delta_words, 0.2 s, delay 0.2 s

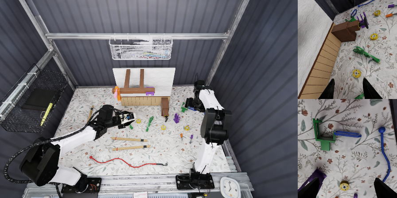R 308 783 560, 8 98 20, 94 -1 -33, 85. L -106 726 460, 72 46 51, 25 52 -82, 41. Camera 891, 0 77 64, 100 0 0

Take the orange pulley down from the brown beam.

R right 0 tipaway 0 close 1 L left 46 up 22 near 17 tipnear 16 cw 16 tipright 14 close 1
